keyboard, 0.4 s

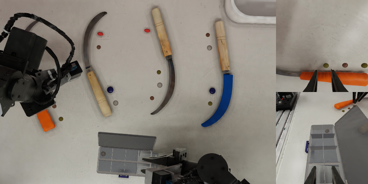R 45 643 -136, -88 47 9, 9 -3 100, 25. L -211 645 44, -2 100 1, 47 2 -88, 24. Camera 676, 3 100 7, 100 -4 0

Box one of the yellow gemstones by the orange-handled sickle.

R> x1 L> f1
